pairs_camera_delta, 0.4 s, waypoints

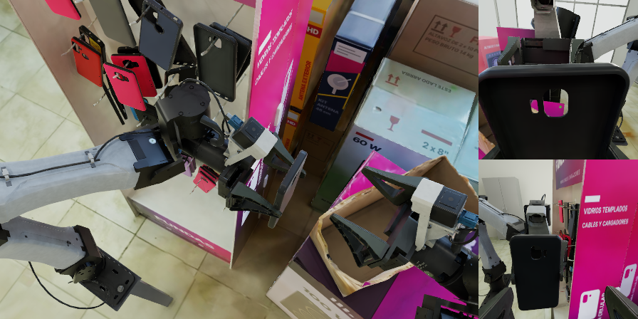R 157 50 485, -78 -59 21, 62 -69 38, 86. L 70 48 530, 84 50 -22, -54 73 -42, 74. Camera 809, 0 -44 -90

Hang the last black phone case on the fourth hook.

R: position x=+15 y=+21 z=-7 rotation rx=-1.5 ry=-1.3 rz=-2.1 grip=+7 | L: position x=-39 y=-35 z=+1 rotation rx=+0.6 ry=-9.3 rz=-19.7 grip=-14
